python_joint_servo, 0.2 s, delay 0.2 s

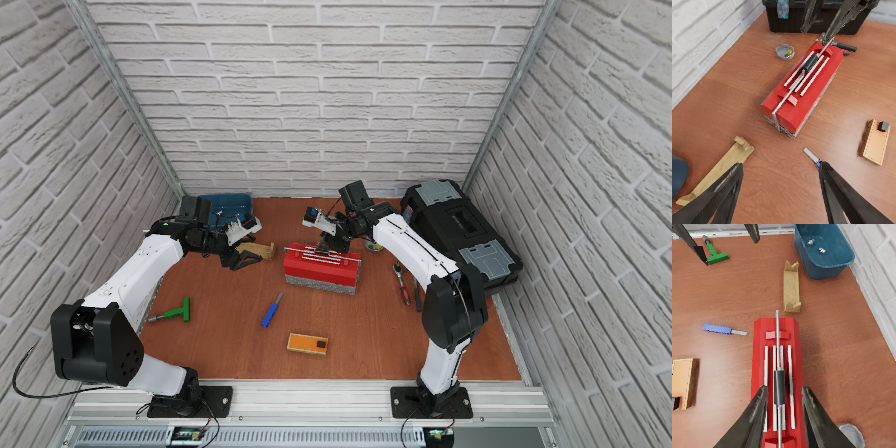R joints 28 103 91 -44 -26 -43, 371 -24 209, 23 63 -74, 97 -23 11, 33. L joints -5 86 71 -46 39 52, 344 167 206, 31 -67 -68, -92 -39 -5, 64. Camera -123 -59 886, 64 0 -77, 0 -100 1
right.servo_j([0.488, 1.795, 1.597, -0.772, -0.460, -0.756])
right.gripper.move(0.033)
left.servo_j([-0.090, 1.504, 1.233, -0.798, 0.688, 0.901])
left.gripper.move(0.064)

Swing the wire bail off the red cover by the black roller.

right.servo_j([0.497, 1.834, 1.623, -0.801, -0.485, -0.764])
right.gripper.move(0.032)
left.servo_j([-0.092, 1.531, 1.256, -0.835, 0.729, 0.918])
left.gripper.move(0.063)
